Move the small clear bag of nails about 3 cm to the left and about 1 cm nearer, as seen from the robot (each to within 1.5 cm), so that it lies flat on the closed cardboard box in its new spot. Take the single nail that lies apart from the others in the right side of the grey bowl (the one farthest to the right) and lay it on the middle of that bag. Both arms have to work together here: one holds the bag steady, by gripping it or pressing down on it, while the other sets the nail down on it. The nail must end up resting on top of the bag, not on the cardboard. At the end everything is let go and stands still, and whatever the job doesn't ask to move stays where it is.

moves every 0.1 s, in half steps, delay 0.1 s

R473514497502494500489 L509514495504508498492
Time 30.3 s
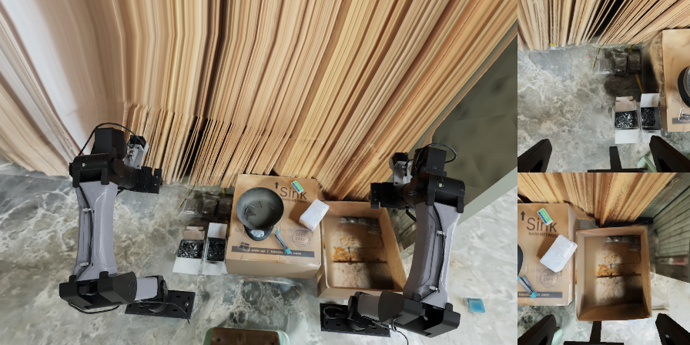C555 R595675348502590544600501494092 L421674361504589545600500491092

R447528494504486500489 L519528490505518493492
R426538490506482499493 L528536485509526491495
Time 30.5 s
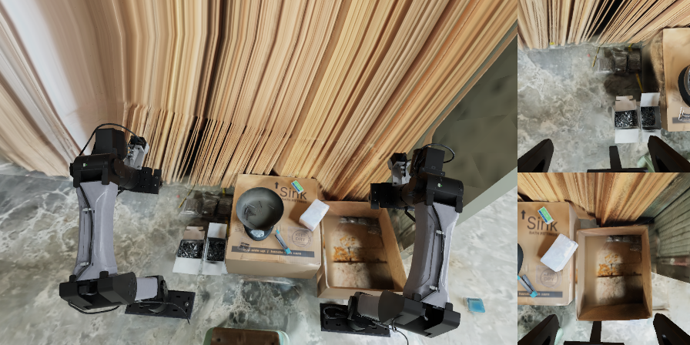C555 R591679348500591542600501498082 L421678360505591542599500490085

R449516492512490499500 L529512493515526490500
R453510497516492496488 L532504498521528490491
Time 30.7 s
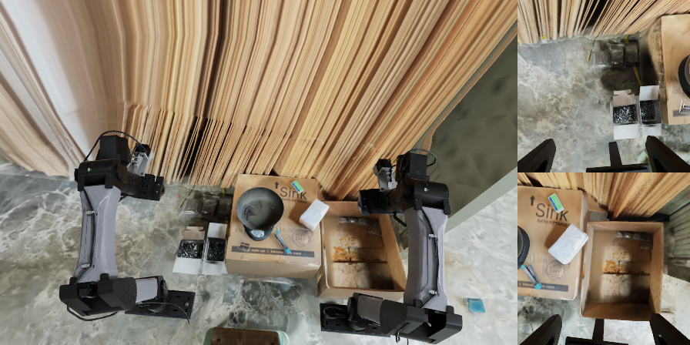C555 R584682346496591542600502506081 L423682358509591541599498484084

R450516500516492496488 L536508500523530487491
R433528498514488496494 L542522493521534486495
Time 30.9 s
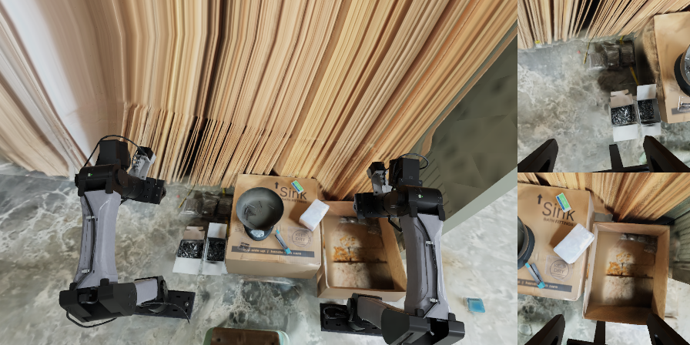C555 R580684345495590544600501509070 L424684357512590543598496479076

R454516501512492499500 L534510498519528488500
R456514503514496498488 L534506500521528488491
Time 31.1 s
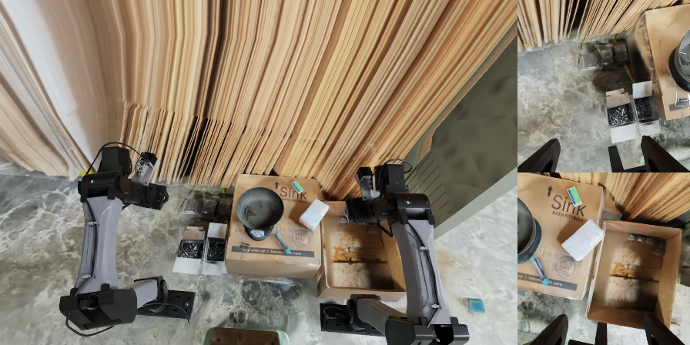C555 R573688344492590543599501516070 L426687356517589543596494473076

R450518506516494498488 L536508502523532487491
R433528498516488498494 L542520493521534486500
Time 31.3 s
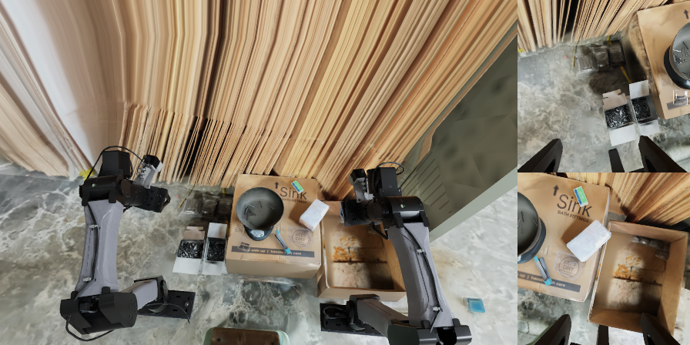C555 R570690344491589545598500519059 L428689355521587544594493468068

R454514501514494500500 L534508498519528488500
R457512507516496500489 L536506500521530486492
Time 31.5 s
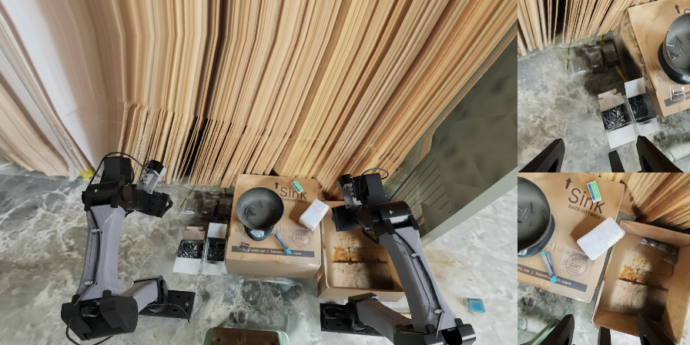C555 R564694342488589544597500526059 L430692354526586543592491462068

R451516508516496500489 L538508500522532485492
R434528501516490500493 L543520491522536483495
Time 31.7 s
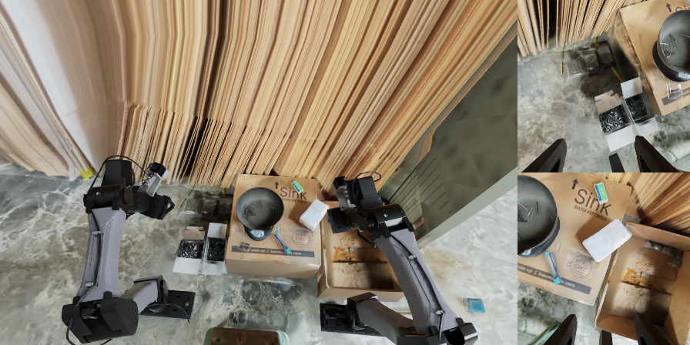C555 R560696342488588546596499528048 L432694354530585544590490457061

R452514505514494500500 L536508494521530486500
R455510509516496502488 L536506496521530486491
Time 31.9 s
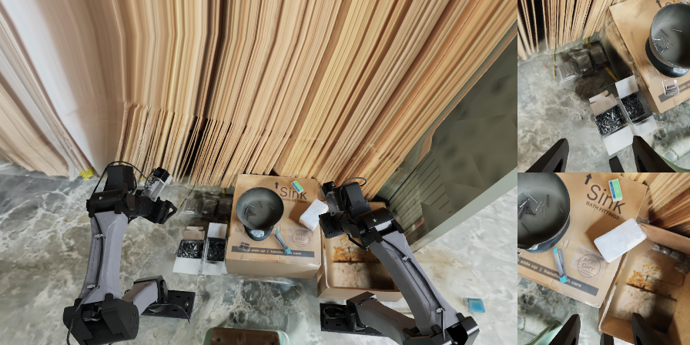C555 R554700340485588545594498534048 L434698352535583542586488451060

R447512510518496502488 L538508498522532485492
R432526504516490502494 L543518491522536483495
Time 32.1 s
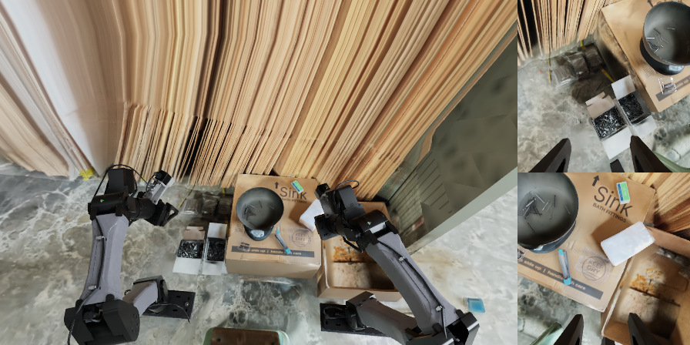C555 R550701340484587547593497536036 L435700351539582542583488446052

R450516506514494502500 L538508494521528486500
R453514511514496502488 L538504496521530486491
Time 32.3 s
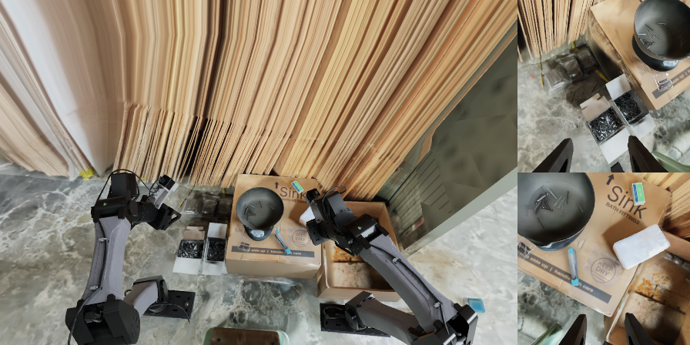C555 R544704338481586547590497543036 L437703350544580541579486441052

R445520512514496502488 L540506495522532483492
R428534508514490500493 L545518489520536482500
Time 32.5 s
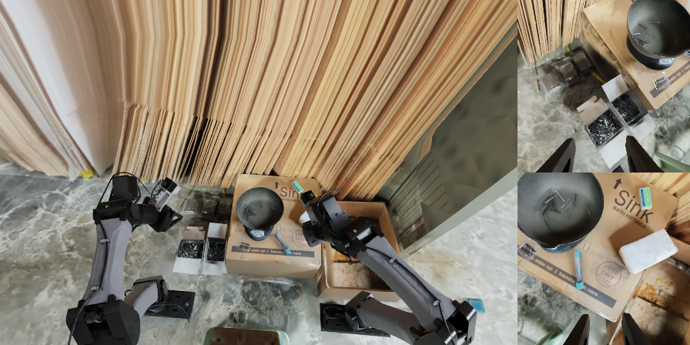C555 R541705339479585549589496544025 L439705350548578540576487436044

R447526510512494501500 L537510492518528484500
R447522514512496503489 L537506492520530484491
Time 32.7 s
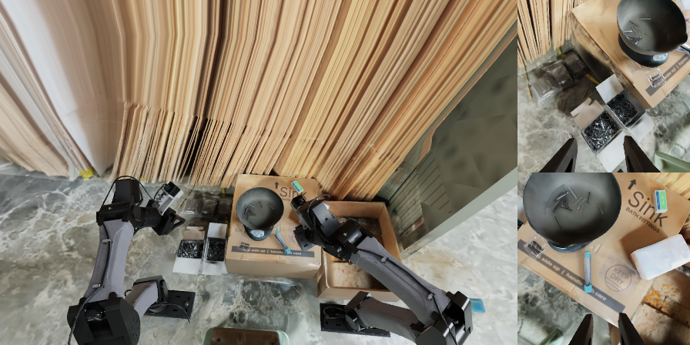C555 R535710337478585547586495550025 L441709348552577537571485432044

R441522515515494504489 L542506493522532483491
R426532508515490504494 L547516487522536481495
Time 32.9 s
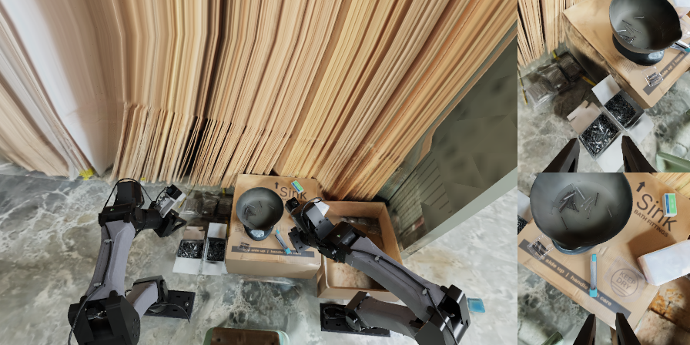C555 R531711338476584549585494552014 L443710348555575537567486427036

R443526509510492503500 L539508490518530484500
R445526514513494505494 L539506492520530482491
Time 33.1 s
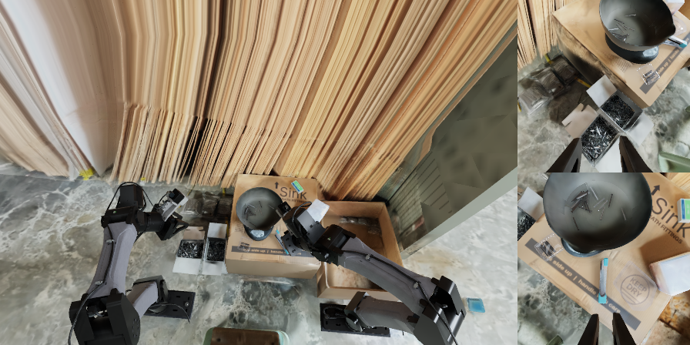C555 R525716336474584547582493557014 L444713346559573535563486424036

R442530521515494504494 L543510491520532482491
R431546516514490502500 L549522484518536480500
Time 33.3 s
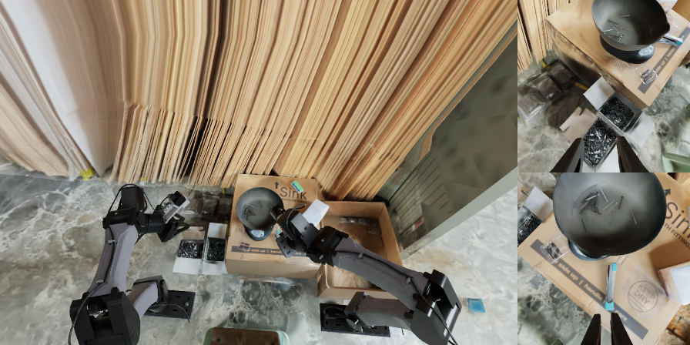C555 R522718337472583548581493558007 L446715346562571534559487420028

R447534514510492503500 L543512487514530482500
R452534522513494505500 L543510489516532480492
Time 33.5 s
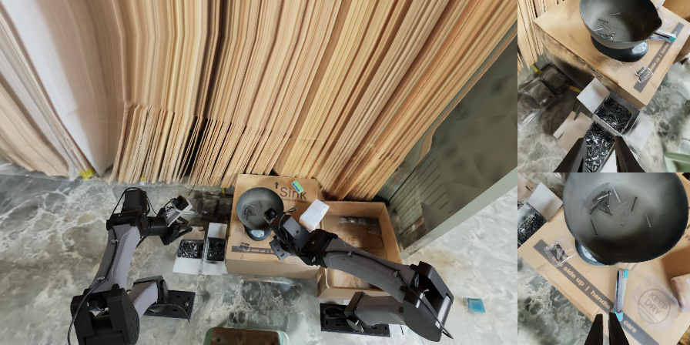C555 R517723336471584547578492562007 L448718345566569531553487416028

R451538528515494506500 L545512489518534480492
R447554526513490505500 L548522482516536478495
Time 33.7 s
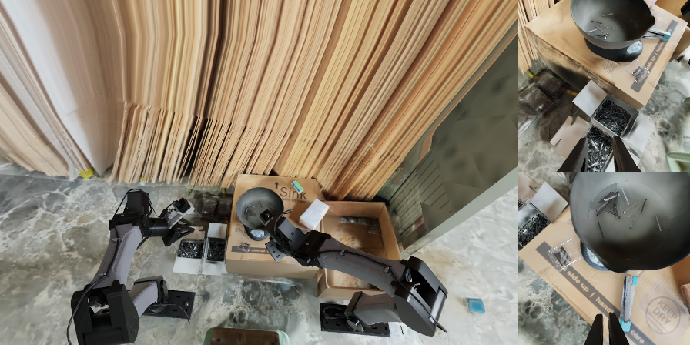C555 R514726338469582548578492562007 L450720344569567529548488413021

R458546521510490503500 L540512483514530480500
R460532523513492505500 L537504488516526480491
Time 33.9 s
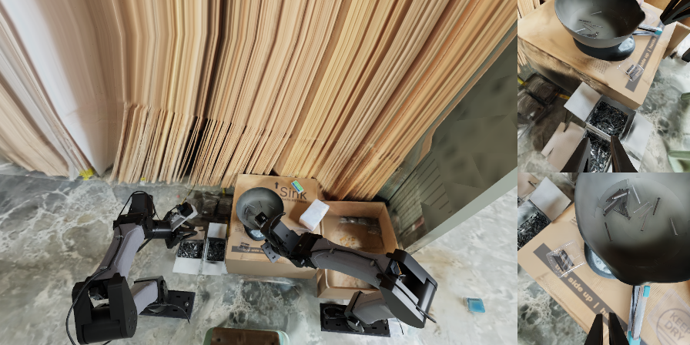C555 R512732338470583547576491564007 L452723343572565524542488410020

R460522521513492507500 L535500490516524480492
R464526518511492505500 L535504488512524481495
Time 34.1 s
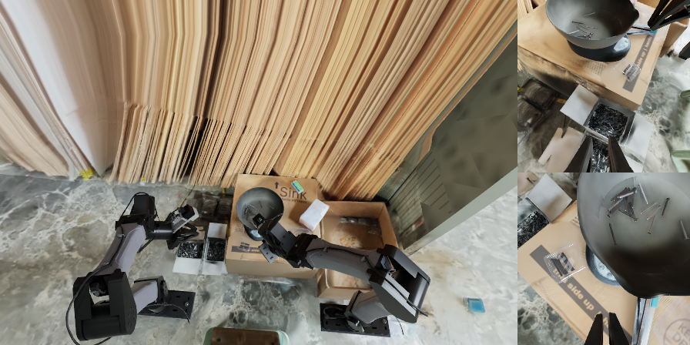C555 R509734339468581548575491565007 L453724343574563523538490408012

R471526513508492503500 L533502486508522483500
R475520513508494503500 L529496489508518483500
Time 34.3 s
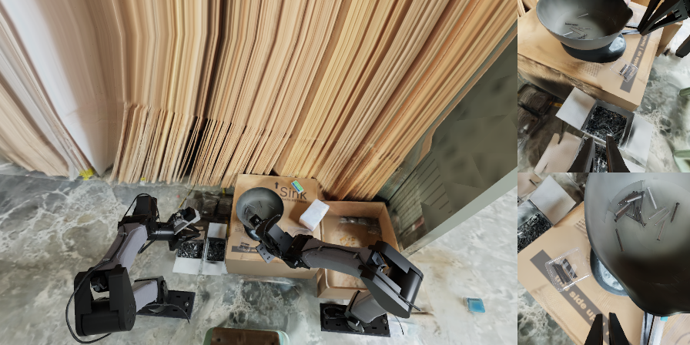C555 R507737340467581549574490566007 L454726342575562521534491406012

R477514511508494503500 L527494487508516483500
R481514508506494503500 L525494487506514483500
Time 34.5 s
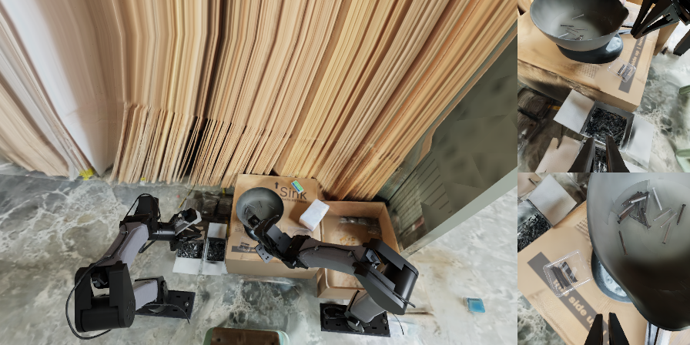C555 R506738341466580549573490567007 L455727342576561520531492405012

R483516506504494502500 L527496487504514483500
R485518506504496502500 L527494487504514483500
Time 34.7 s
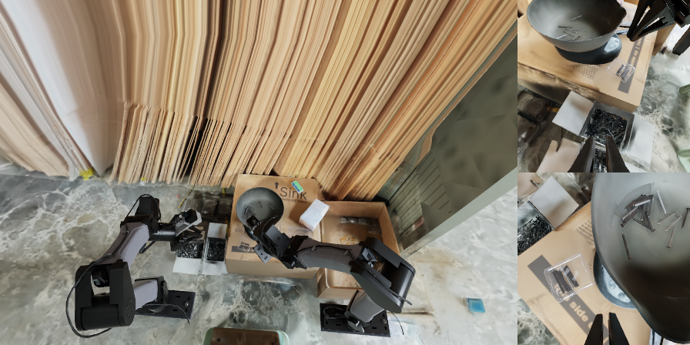C555 R505739341465580550573490568007 L456727342577561519530493405012

R485518506504496502500 L524494485504514483500
R486512504 L523492487502512486500
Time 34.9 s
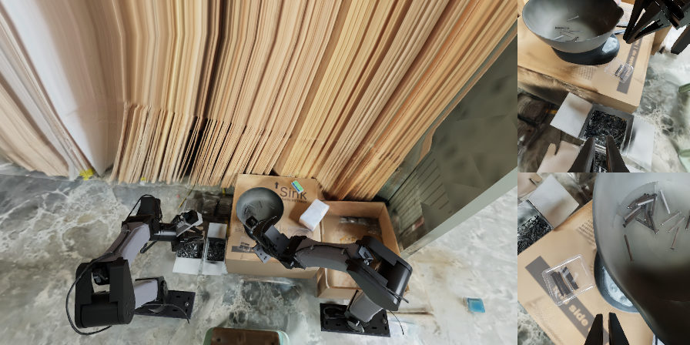C555 R504741342465580550573489568007 L456728342578560518528493404012

R488506501 L521490488502510486500
R492504501 L519488488500508486500
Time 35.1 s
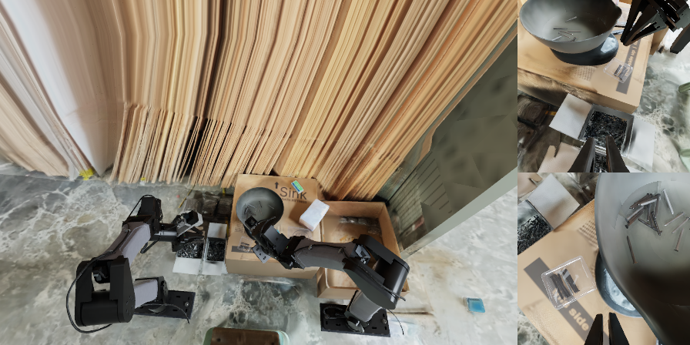C555 R504741342465579550573489568007 L457728342578560518527494404012

R494504501 L517488488500508486500
R496504500 L517488486500508486500
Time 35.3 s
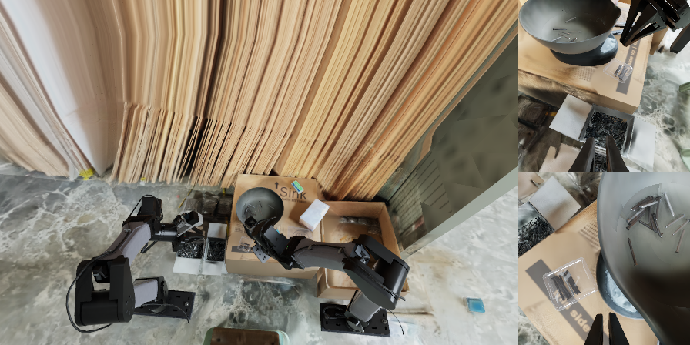C555 R504741342464579550573490568007 L457728342578560518526494404012

R496506500 L517488486498506486500
R496506498 L515488488499506488500
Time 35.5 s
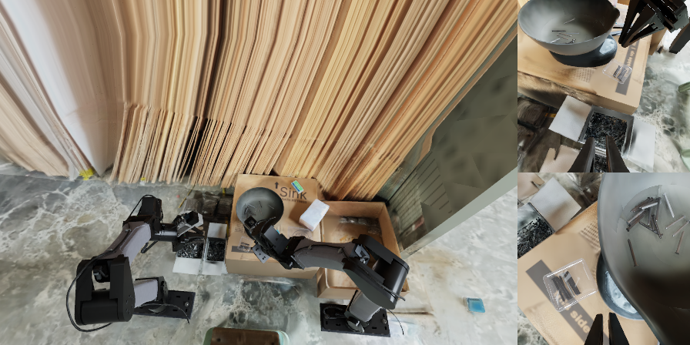C555 R503741342464579550572489568007 L457728341580558517525494403012

R498504498 L511490491499504490500
L507492495499502494500
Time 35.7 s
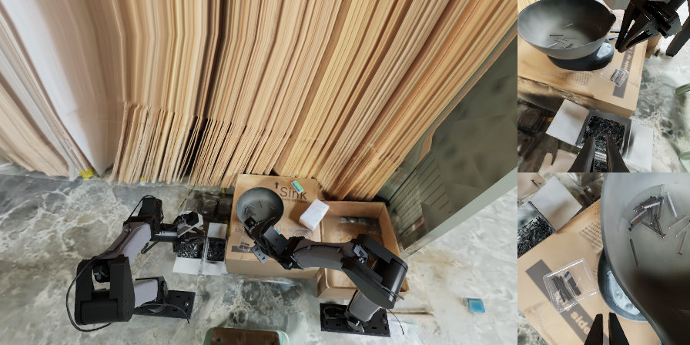C555 R503742342464579550572489569007 L458727341581556516524494403012

L504496498
hold
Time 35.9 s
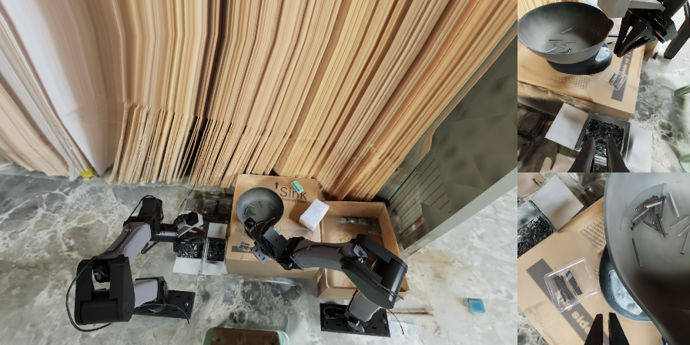C555 R503742342464579550572489569007 L459727341582555516523494403012

hold
hold
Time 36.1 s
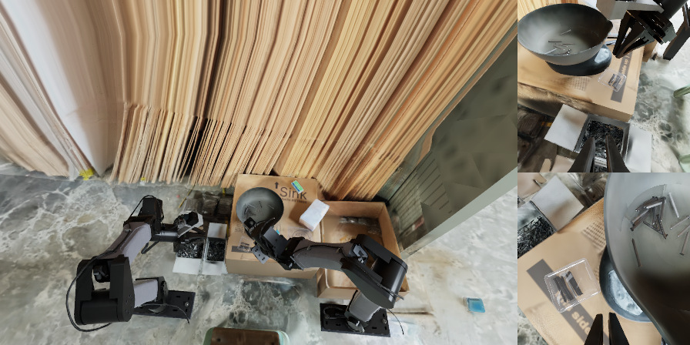C555 R503742342464579550572489569007 L459727341582554516523494403012

hold
R498508500500498498500
R494518499
R490526497
R487530493500496498500
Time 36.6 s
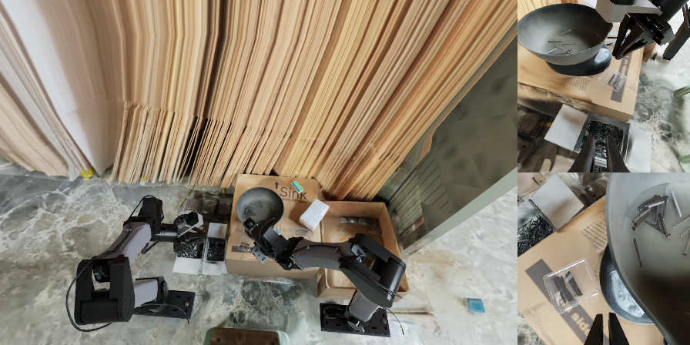C555 R502744342464579550571489570007 L459727341582554516523493403012

R492526497
R494524501
